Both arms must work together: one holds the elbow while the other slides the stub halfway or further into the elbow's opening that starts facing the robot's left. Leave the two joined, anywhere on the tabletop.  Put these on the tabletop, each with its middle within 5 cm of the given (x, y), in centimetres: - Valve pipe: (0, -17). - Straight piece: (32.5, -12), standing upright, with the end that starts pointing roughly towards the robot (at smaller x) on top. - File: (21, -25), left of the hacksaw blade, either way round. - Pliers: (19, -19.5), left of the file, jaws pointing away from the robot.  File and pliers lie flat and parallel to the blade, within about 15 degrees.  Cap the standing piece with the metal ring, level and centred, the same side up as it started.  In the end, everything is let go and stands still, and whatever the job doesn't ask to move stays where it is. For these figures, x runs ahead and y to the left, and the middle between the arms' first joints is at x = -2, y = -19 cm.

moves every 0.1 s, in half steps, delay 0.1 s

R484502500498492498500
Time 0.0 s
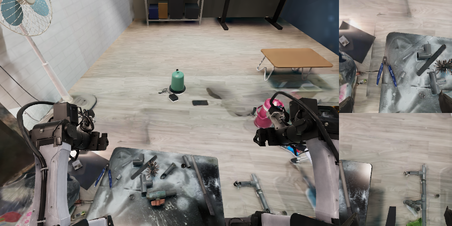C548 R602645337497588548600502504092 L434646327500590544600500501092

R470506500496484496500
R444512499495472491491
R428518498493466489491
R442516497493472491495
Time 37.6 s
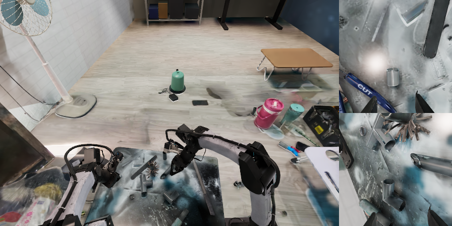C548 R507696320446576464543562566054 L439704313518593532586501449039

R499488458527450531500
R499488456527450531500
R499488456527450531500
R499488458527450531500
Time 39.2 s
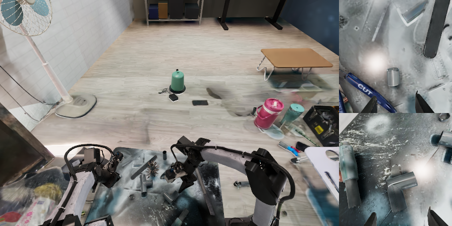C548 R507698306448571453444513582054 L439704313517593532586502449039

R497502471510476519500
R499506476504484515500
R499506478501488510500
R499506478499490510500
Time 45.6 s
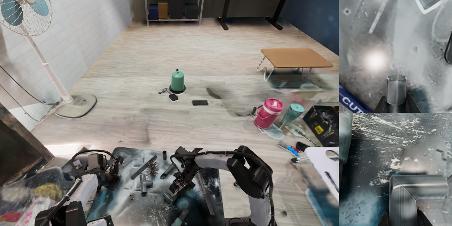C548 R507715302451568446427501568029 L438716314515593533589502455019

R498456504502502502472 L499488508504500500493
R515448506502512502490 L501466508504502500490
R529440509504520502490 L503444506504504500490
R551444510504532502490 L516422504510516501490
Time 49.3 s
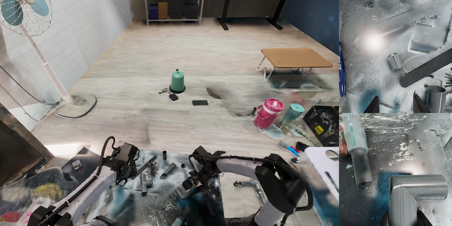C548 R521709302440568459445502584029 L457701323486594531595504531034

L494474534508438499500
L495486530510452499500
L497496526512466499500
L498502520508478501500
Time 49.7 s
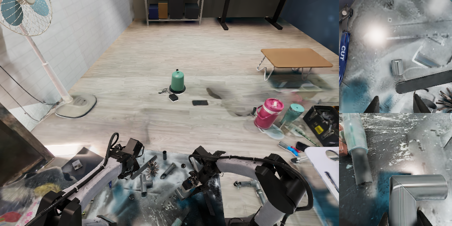C548 R521709302440568459445502584029 L457701327479594527584503555034

L498504518508484501500
L496506514506490503500
L497508512506494503500
L495514505502496504500
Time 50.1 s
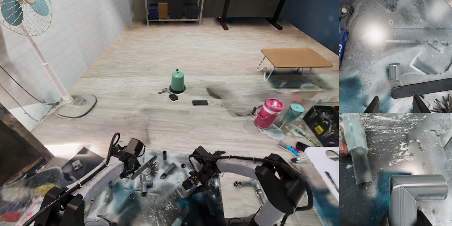C548 R521709302440568459445502584029 L457702330479594528579500561034

L494516501499498506500
L492510499499498506500
L494504501
L494502501
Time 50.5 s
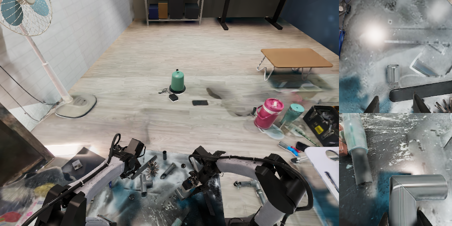C548 R521709302440568459445502584029 L457704330478594528579500561034

L494502501
L494502501
L494502501
L496502502
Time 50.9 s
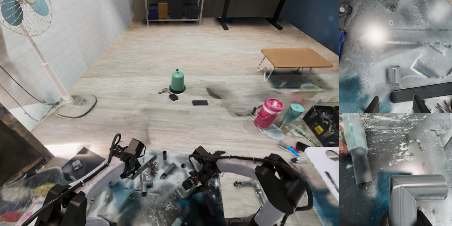C548 R521709302440568459445502584029 L457704330477593528579501562034

hold
hold
hold
hold
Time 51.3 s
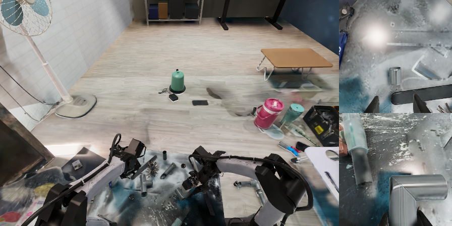C548 R521709302440568459445502584029 L456704330476593528579502562034

L500518496
L499534494500502500500
L497536492
L497532494
L500524498
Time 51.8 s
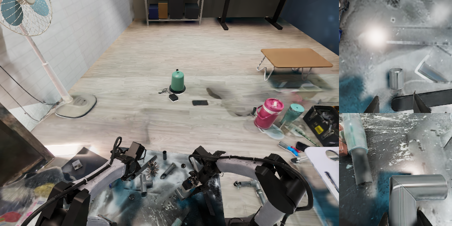C548 R521709302440568459445502584029 L456709330476593529579501562035

L500522498
L500520498
L500518500
L500516500
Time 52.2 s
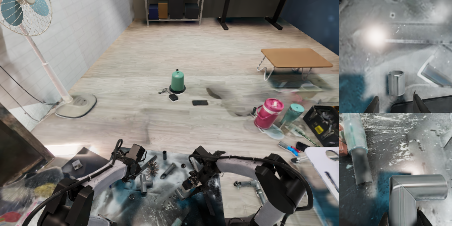C548 R521709302440568459445502584029 L456713330476593529579501562035

L500514502
L502514502
L502510502
L500504500
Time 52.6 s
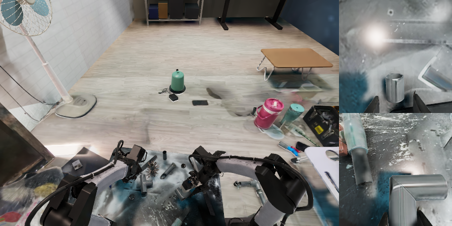C548 R521709302440568459445502584029 L456715330476593528579501562035

hold
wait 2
R498488500502502500490 L498500502500502500493
R496476502504502500490 L494500503500502500493
R496476502 L494500503500502500480
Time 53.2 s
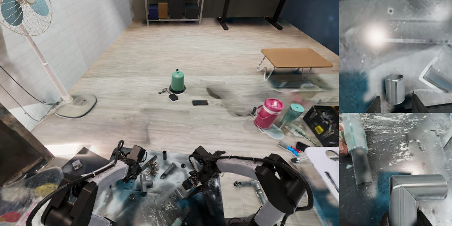C548 R521708303439568459445502584029 L456716330476593528579501562030

R494484501 L496500502500502500484
R494490501 L498500502500502500492
R494492501 L496500500498500500493
R496492502 L496500500498500500493
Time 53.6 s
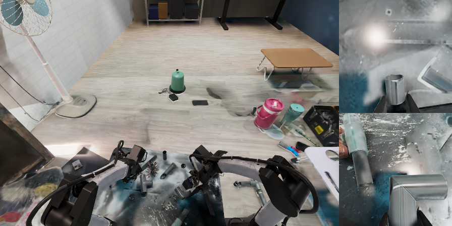C548 R520707303439568460446500584029 L456716330476593529579501561019

R496492502
R496492504 L500494504500500500490
R494492503 L501490508502500498490
R494494503 L503468506
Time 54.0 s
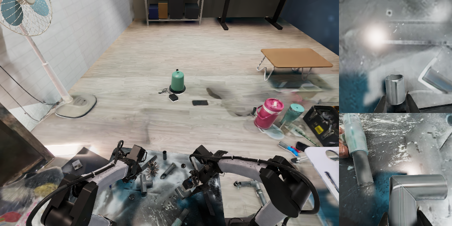C548 R521707303439568460447501585029 L456716330476593529579502561019

R494494503 L503448506502502498490
R494494503 L510434499502514498490
R496496502 L520426498504524496490
L527436489501536494490
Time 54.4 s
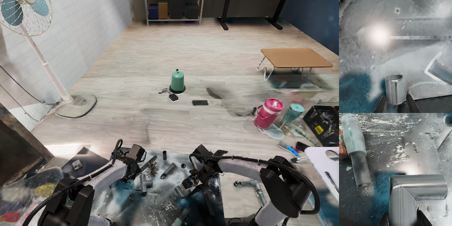C548 R520706303439569461447501585029 L455712327475593525581506559019

L534450484499546494490
L540458483497552494490
L541464479497556494490
L537468476495558493490
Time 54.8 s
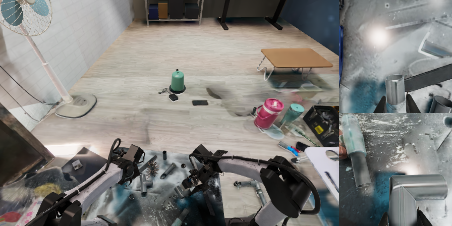C548 R520706303439569461447501585029 L457706321480594527591507541019

L535472474495558495490
L533478474493560495490
L533482474493560495490
L533486474495560495490
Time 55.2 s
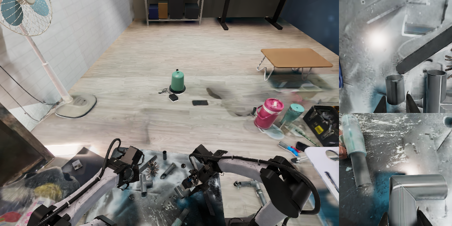C548 R520706303439569461447501585029 L460702315489596527599508512019

L535486472495560495490
L534488472495560495490
L533490474495560495490
L533492476496562496490
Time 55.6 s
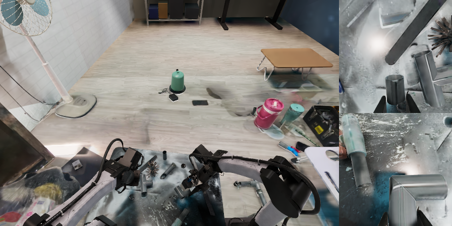C548 R520706303439569461447501585029 L462700311496596527599508488019

L533492476496562496490
L533494476496562496490
L535494478499562494490
L535494480499562494490
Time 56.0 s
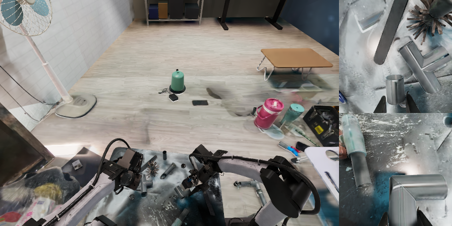C548 R520706303439569461447501585029 L464700307504597526590508458019

L537492480501562494490
L538492482503562492490
L538492484503562492490
L538492486505562491490
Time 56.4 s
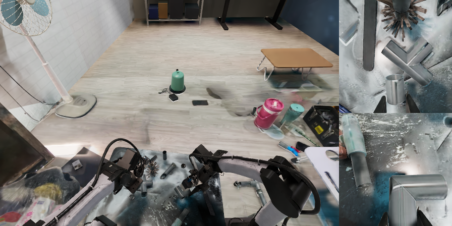C548 R520706303439569461447501585029 L465699305510597524577507437019

L540492489505562491490
L541492491507562491490
L541492491507562491490
L543494491507562489490
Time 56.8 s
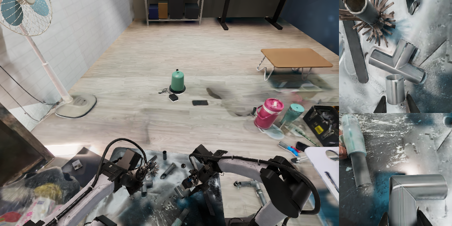C548 R520706303439569461447501585029 L467699304517596522557508418019

L543496491507562489490
L545496491509560489490
L545496491509560489490
L545498491509560489490
